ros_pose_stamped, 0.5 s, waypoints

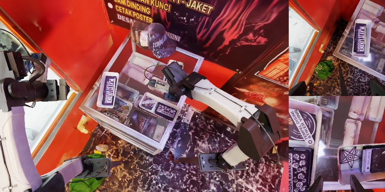R 325 -84 85, 27 16 -95, 92 -32 21, 42. L 272 349 294, 43 -2 -90, -2 -100 1, 92. Camera 26 38 847, 35 -1 -94, -5 -100 -1
right_pose: {position: {x: 0.3247, y: -0.0842, z: 0.0846}, orientation: {x: 0.796, y: 0.584, z: 0.160, w: 0.016}}
right_gripper: {position: 0.0420}
left_pose: {position: {x: 0.2719, y: 0.3494, z: 0.2942}, orientation: {x: 0.975, y: -0.007, z: 0.222, w: 0.007}}
left_gripper: {position: 0.0922}

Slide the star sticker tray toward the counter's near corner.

right_pose: {position: {x: 0.3346, y: -0.0916, z: 0.0394}, orientation: {x: 0.799, y: 0.580, z: 0.159, w: 0.016}}
left_pose: {position: {x: 0.2720, y: 0.3494, z: 0.2943}, orientation: {x: 0.975, y: -0.007, z: 0.222, w: 0.007}}
